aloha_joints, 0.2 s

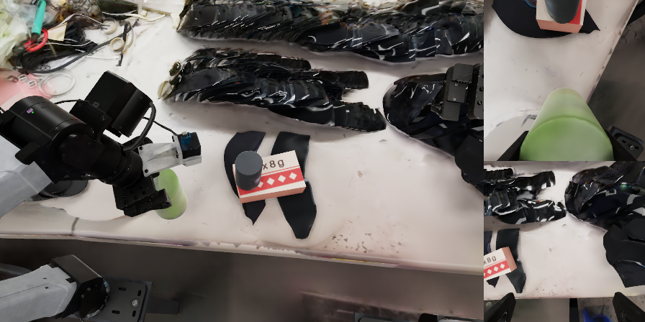R joints 3 85 101 -82 -2 4, 313 -281 299, 41 5 -91, -1 -100 -6, 94. L joints -25 67 59 -69 11 37, 189 177 162, 12 -26 -96, -89 -45 1, 67. Camera 6 -11 699, 42 9 -90, 14 -99 -3
[-0.434, 1.172, 1.022, -1.196, 0.187, 0.638, 0.70, 0.046, 1.477, 1.766, -1.437, -0.030, 0.071, 0.99]

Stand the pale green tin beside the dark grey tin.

[-0.430, 1.172, 1.045, -1.229, 0.192, 0.640, 0.49, 0.046, 1.477, 1.766, -1.437, -0.030, 0.071, 1.00]
